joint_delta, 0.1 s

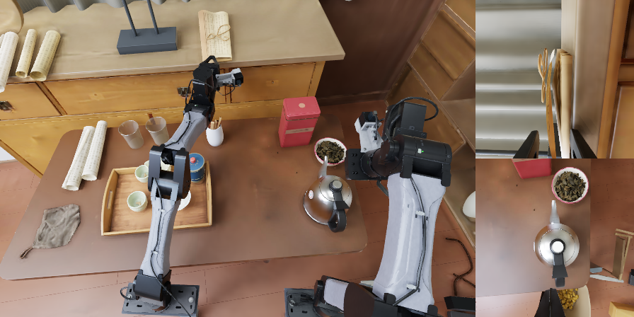R joints -13 76 99 -85 -6 -13, 272 -270 316, 47 1 -88, 3 -100 0, 0. L joints -10 147 131 18 -8 90, 727 120 266, 100 -5 3, 3 0 -100, 30. Camera -86 -1 883, 55 3 -83, 3 -100 -1

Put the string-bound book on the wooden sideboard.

L497463426532497497507
